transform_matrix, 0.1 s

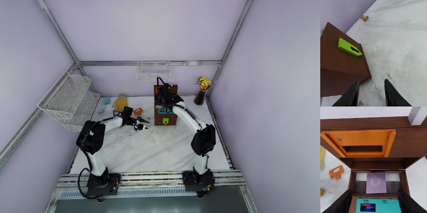R 472 -102 262, 74 2 -67, 1 -100 -3, 73. L 347 37 104, -2 -89 -46, -76 31 -57, 39. Camera -109 -49 904, 63 -2 -78, -3 -100 0
right matrix: 0.674 0.009 0.739 0.472 -0.013 -1.000 0.025 -0.102 0.738 -0.027 -0.674 0.262; gripper: 0.073
left matrix: -0.650 -0.759 -0.023 0.347 -0.333 0.312 -0.890 0.037 0.683 -0.571 -0.455 0.104; gripper: 0.039

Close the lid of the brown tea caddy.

right matrix: 0.562 -0.008 0.827 0.496 -0.008 -1.000 -0.004 -0.138 0.827 -0.004 -0.562 0.337; gripper: 0.063
left gripper: 0.040
